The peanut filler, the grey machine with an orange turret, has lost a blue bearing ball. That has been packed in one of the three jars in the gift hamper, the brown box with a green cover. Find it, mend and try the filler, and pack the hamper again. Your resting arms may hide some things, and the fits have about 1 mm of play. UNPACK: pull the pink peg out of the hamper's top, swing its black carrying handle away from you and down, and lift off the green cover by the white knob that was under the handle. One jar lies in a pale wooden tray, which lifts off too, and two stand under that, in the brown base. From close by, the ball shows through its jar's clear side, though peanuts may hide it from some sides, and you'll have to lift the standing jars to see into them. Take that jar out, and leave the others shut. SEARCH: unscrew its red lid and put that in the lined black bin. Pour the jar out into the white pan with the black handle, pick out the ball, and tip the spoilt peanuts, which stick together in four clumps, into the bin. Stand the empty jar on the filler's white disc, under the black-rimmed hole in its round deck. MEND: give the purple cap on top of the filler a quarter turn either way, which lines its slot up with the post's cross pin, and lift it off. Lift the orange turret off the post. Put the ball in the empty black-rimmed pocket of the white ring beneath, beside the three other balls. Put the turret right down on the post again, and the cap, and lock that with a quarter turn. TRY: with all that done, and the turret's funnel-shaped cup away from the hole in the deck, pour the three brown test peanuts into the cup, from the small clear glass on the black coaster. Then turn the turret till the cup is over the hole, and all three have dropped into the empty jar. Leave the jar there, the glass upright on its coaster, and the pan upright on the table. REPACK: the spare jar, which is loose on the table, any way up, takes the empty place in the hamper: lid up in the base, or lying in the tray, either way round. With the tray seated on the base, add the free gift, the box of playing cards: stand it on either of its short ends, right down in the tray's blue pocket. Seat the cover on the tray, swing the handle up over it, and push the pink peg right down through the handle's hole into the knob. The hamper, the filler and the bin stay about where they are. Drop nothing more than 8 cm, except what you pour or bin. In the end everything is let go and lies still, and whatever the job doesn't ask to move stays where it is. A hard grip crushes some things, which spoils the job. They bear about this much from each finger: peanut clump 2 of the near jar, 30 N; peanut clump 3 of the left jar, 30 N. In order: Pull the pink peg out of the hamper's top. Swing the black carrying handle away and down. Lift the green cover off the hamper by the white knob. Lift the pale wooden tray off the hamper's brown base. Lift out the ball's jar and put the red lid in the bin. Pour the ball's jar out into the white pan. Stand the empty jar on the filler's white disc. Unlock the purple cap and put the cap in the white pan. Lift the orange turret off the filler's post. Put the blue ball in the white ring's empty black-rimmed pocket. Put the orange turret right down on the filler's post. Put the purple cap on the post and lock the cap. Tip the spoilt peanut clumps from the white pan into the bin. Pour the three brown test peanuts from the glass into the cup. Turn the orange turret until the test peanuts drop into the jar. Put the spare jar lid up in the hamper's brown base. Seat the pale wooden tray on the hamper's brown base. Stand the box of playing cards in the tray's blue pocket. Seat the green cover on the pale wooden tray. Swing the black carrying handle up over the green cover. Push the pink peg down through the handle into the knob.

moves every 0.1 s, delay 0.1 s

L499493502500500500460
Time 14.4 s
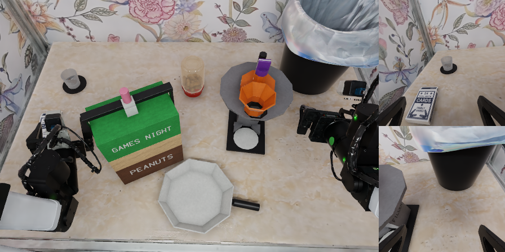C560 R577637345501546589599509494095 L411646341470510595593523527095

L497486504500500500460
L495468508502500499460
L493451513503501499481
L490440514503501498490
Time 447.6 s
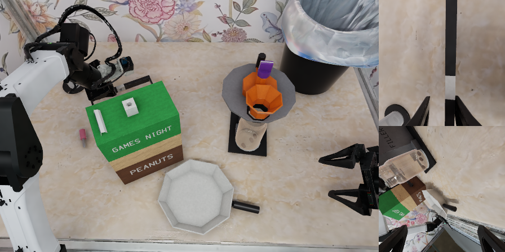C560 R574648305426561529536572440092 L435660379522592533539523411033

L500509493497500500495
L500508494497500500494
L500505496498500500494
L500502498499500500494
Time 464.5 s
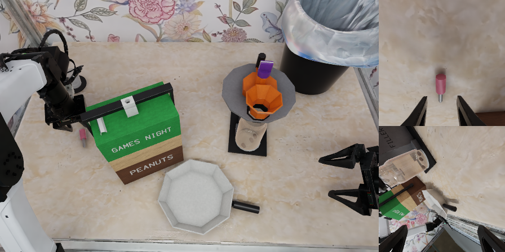C560 R574648305426561529536572440092 L414666348501600499595499531040

L499512503
L499510505
L499510505
L499509504
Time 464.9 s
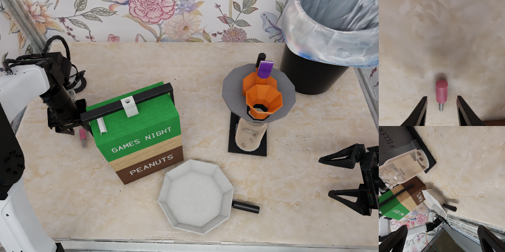C560 R574648305426561529536572440092 L414670348501600499595499531040

L499508504
L499508503
L499508503
L499508502
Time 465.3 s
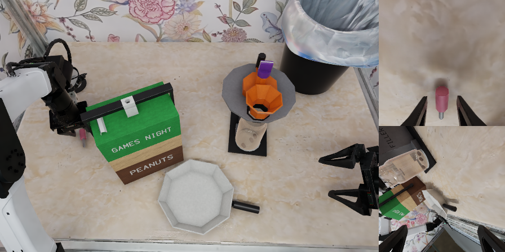C560 R574648305426561529536572440092 L413673348501600499595499531040

L499506503
L499504503
L500502503
L500501502
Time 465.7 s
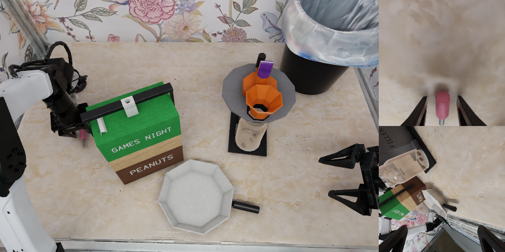C560 R574648305426561529536572440092 L413675348501600500595499531040

hold
L500500501500501500494
L500500501500502500494
L500500501500501500488
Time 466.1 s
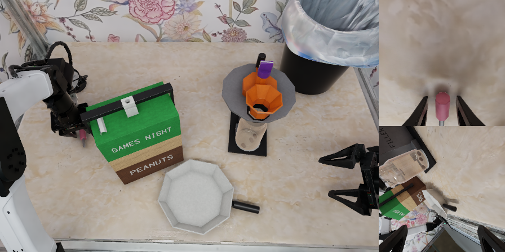C560 R574648305426561529536572440092 L413675349501600500595499531035

L500499501500501500488
L500499501500501500488
L500499501500501500488
L500499501500501500489
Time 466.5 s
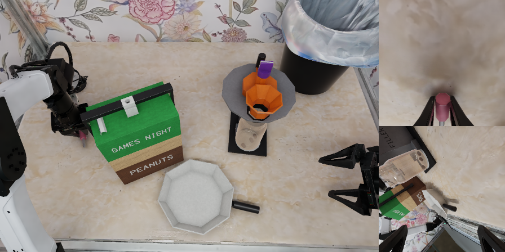C560 R574648305426561529536572440092 L413676348501600500595499530017

L500498501500501500491
L500499501500500500491
L500499501500500500495
L500498501500500500495
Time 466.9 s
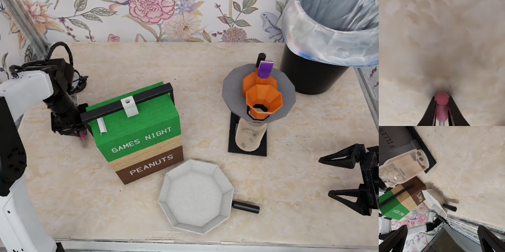C560 R574648305426561529536572440092 L413676348501600500595499530016

L500499501500500500495
L500499501500500500504
hold
hold
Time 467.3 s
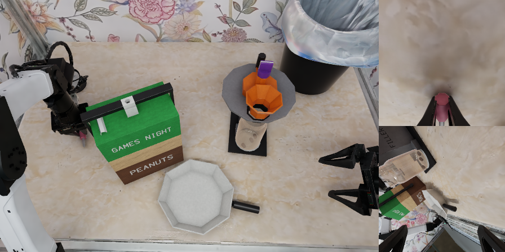C560 R574648305426561529536572440092 L413675349501600500595499530016

hold
L500496500
L500492500
L500484500
L500478500
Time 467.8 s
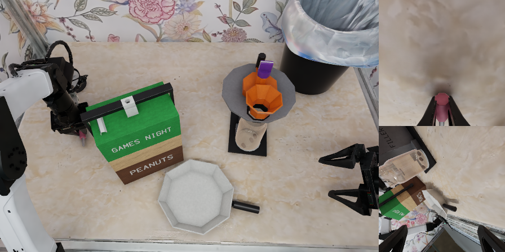C560 R574648305426561529536572440092 L413674349501600499595499530016

L500473499501501501500
L500471498502501501500
L501466497505502502500
L501459498508502503500
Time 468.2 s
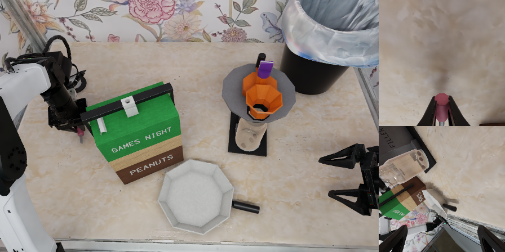C560 R574648305426561529536572440092 L413670349501600498596500529016

L502445500513503504500
L503436500516504506500
L505427500520506507500
L506423499523506508500
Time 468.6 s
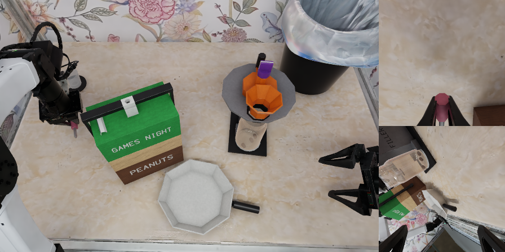C560 R574648305426561529536572440092 L413655349498599510596499527016

L508421498526506509500
L508423497527506509500
L509428496526505509500
L510433498527505509500
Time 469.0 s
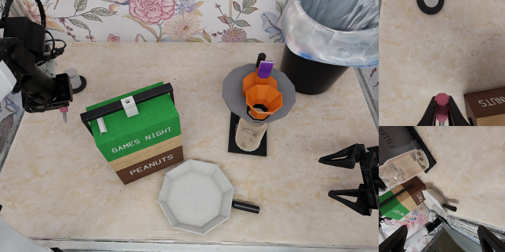C560 R574648305426561529536572440092 L416633348494594532598499521016

L511438500527504509500
L513439501529504509500
L515441502530503508500
L518442502531503508500
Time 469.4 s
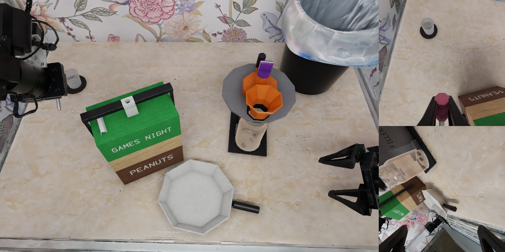C560 R574648305426561529536572440092 L421616346491584554599501515016

L522446502532502508500
L525449502533501508500
L529456501533499507500
L531458501534498506500
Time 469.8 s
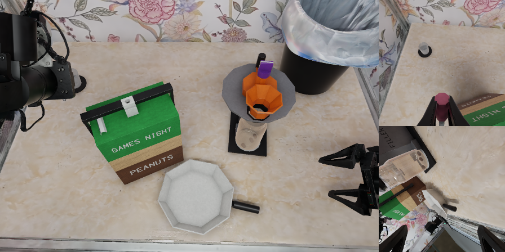C560 R574648305426561529536572440092 L431603343490565575600506507016

L520465503528496503500
L520467501528495503500
L523467499530494502500
L522471496527494502500
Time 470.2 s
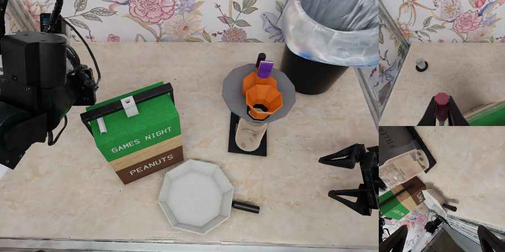C560 R574648305426561529536572440092 L440600343489551585599512506016

L524467493528495500500
L522462491530494500500
L519464489528495499500
L521461486527496497500
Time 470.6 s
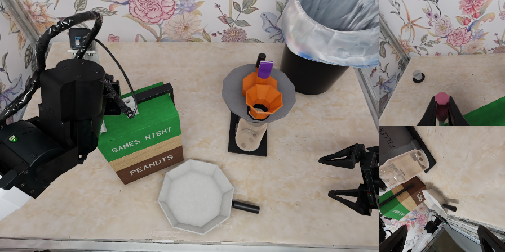C560 R574648305426561529536572440092 L452598340489533594598516506016

L518458485527495495500
L514460484524495494500
L513466482521496490500
L509470483518496488500
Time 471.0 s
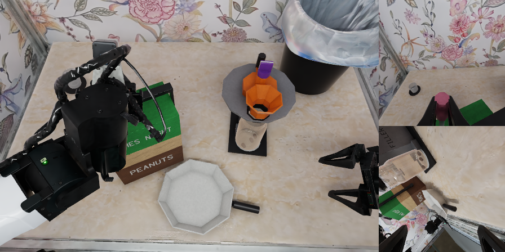C560 R574648305426561529536572440092 L462592336490516598598517507016

L503476486515496488500
L500486489512496488500
L498494491510496489500
L497497492508497490500
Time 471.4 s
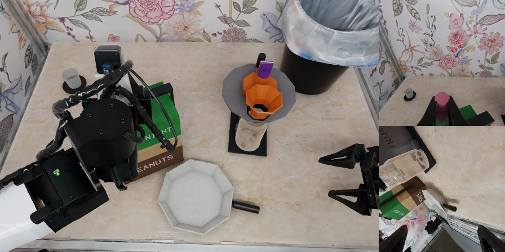C560 R574648305426561529536572440092 L465589333489507599599510510016

L496498494507498491500
L496498495506499492500
L496500495506499493500
L497500495505499493500
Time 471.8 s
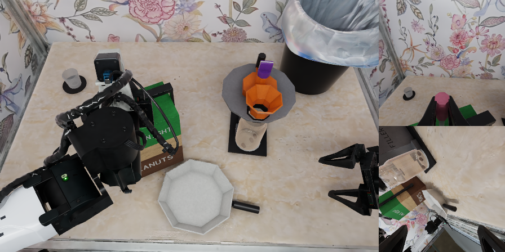C560 R574648305426561529536572440092 L465591333487505599599507512016

L497499495505499493500
L497499495505499493500
L497498495505500494500
L497497495504500494500
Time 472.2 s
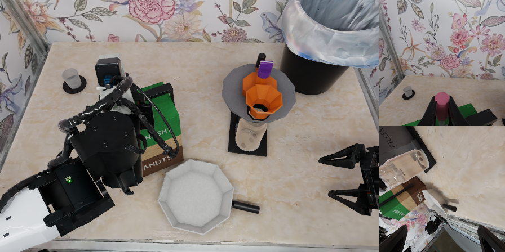C560 R574648305426561529536572440092 L465593333487504599599506513016

L497494495504500494500
L497493495504500494500
L497493495504500494500
L497493495504500494500
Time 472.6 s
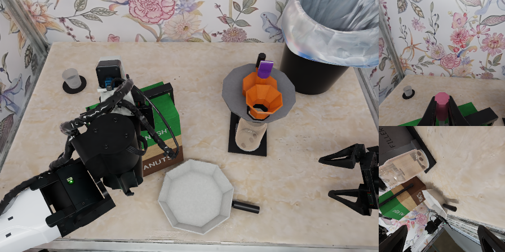C560 R574648305426561529536572440092 L465593333487504599599506513016

L497494496504500495500
L497494497503499495500
L498496498502499497500
L499498499
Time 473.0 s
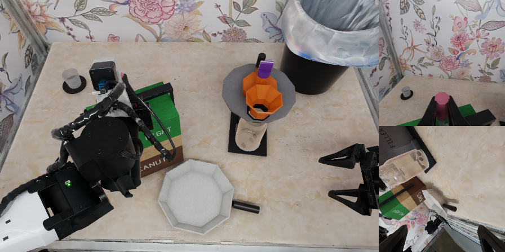C560 R574648305426561529536572440092 L464592332487502599599501513016

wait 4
L501502500
L501502500
L501504500
L502506500
L502508500
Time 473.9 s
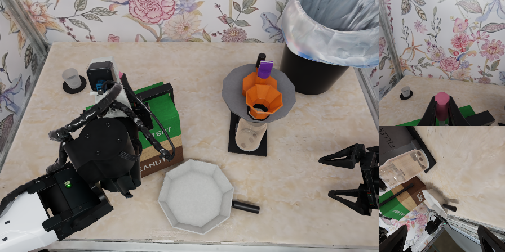C560 R574648305426561529536572440092 L464592331487501599599501513016

L502508500
L502508500501501500500
L502508501
L502508501
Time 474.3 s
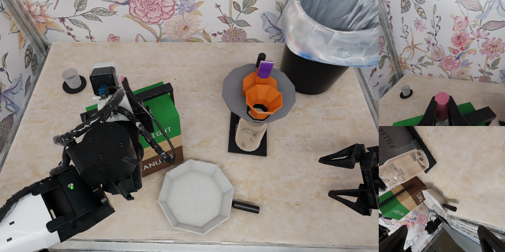C560 R574648305426561529536572440092 L464594331487501599599501513016

L502506501
L502509501
L502512501
L503513501
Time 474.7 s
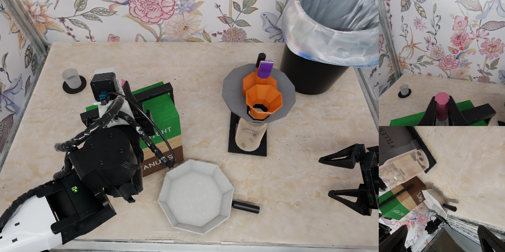C560 R574648305426561529536572440092 L464597331487501599599499513016

L503512502
L503510502
L503512502
L503514502
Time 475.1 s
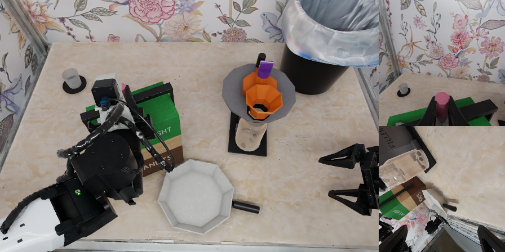C560 R574648305426561529536572440092 L464599330488500599599498512016

L503514503498500503500
L504513503498500503500
L503511503498500503500
L502509502
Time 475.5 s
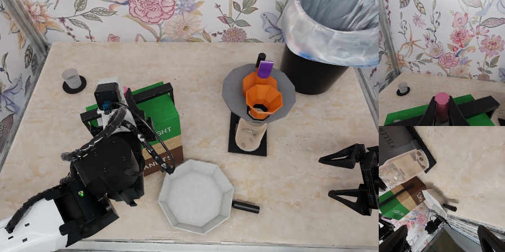C560 R574648305426561529536572440092 L464601331488500599599499512016

L502508502
L503506502
L503506502
L503506502
L502506502
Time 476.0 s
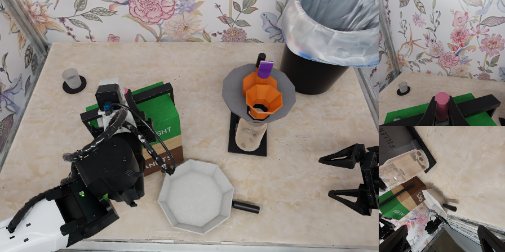C560 R574648305426561529536572440092 L464602331488500599599499512016

L502506502
L502506502
L502506501
L502506501
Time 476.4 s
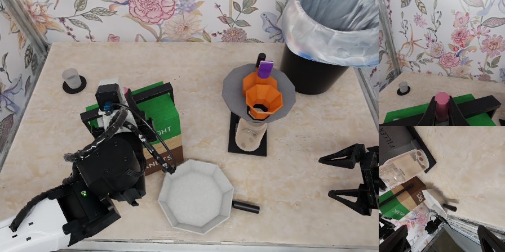C560 R574648305426561529536572440092 L464602331487500599599498513016

L502505501
L502505501
L502505501
L502505501
L502505501
L502505501
L502505501
L502505501
L502504501
L502504500
L501504500
L501504501
L502504501
L501504501
L501504500
L501504500
L501504501
L502504501
L501501500
L501497500
L501498501499500501521
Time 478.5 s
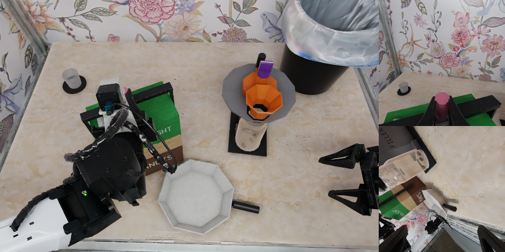C560 R574648305426561529536572440092 L464602331486500599599499514016

L501498500499500501521
L500494500501500499513
L495492498502498497500
L494492498502497497500
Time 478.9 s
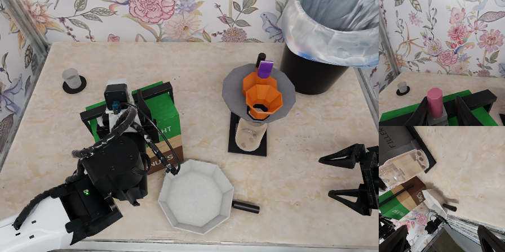C560 R574648305426561529536572440092 L466603331489502599599503511036

L494492498502497497500
L494492498502497497500
L495492498502498497500
L497489491502498497500
L498486483502498497500
L500481474502498497500
L500475471503498495500
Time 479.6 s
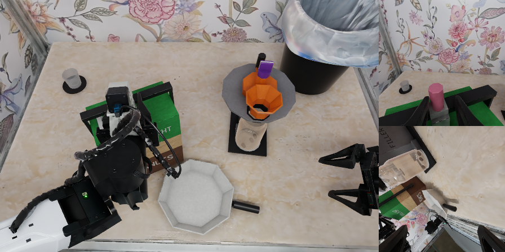C560 R574648305426561529536572440092 L467604328489504599599507511036

L498471473504497494500
L496469478505496492500
L495471483505496492500
L494474488505497491500
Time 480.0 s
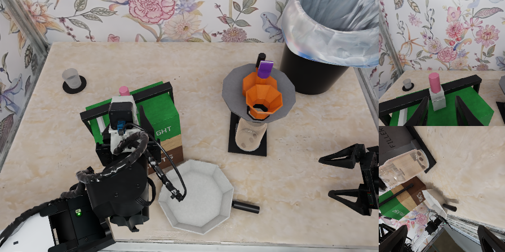C560 R574648305426561529536572440092 L468601320490504599599509510036

L495472485505497491540
L497468481505498491540
L498469484505498490526
L495474490505498490505
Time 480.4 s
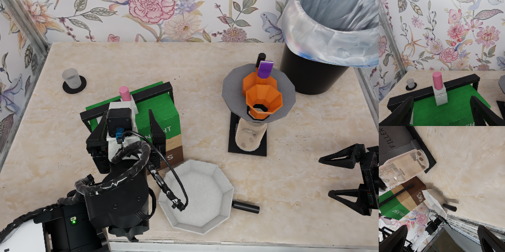C560 R574648305426561529536572440092 L469598315490503599599510510078

L493480496504497491500
L494482498504498491500
L496482498504499491500
L496481498504499490500
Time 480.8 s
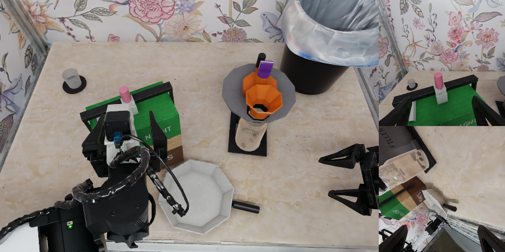C560 R574648305426561529536572440092 L468597315488503599599510512080

L497482499504499490500
L498486499503500492500
L499492500502500495500
L501498500
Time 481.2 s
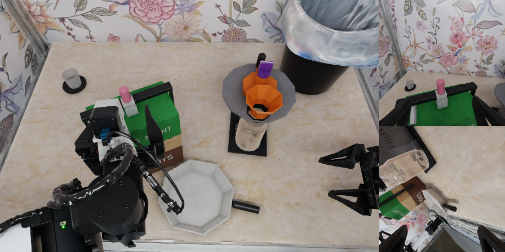C560 R574648305426561529536572440092 L467593314487501599599502513080

hold
hold
L501502500
L501502500
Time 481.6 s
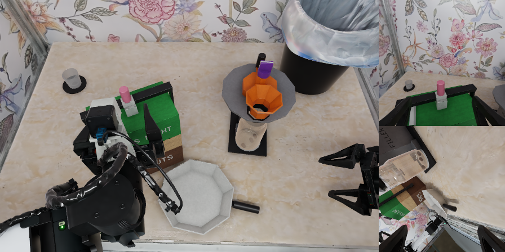C560 R574648305426561529536572440092 L467593314487501599599500513080

L501502500
L501502500
L501502500
hold
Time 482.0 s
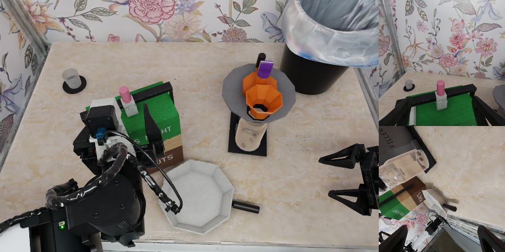C560 R574648305426561529536572440092 L467593314487501599599500513080

hold
hold
hold
hold
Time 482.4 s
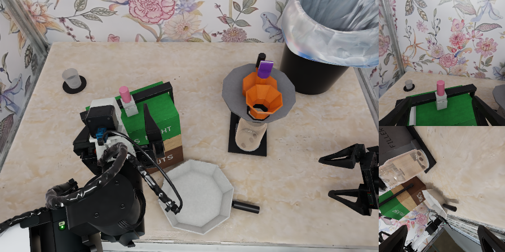C560 R574648305426561529536572440092 L467593314487501599599500513080

hold
hold
hold
hold
